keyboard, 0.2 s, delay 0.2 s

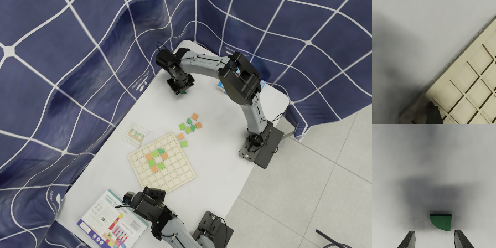R -20 941 417, 0 100 -1, 83 1 55, 42. L -142 954 -37, -32 88 34, 24 -27 93, 0. Camera 974, 0 97 26, 100 0 0

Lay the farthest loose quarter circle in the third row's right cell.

R> w1
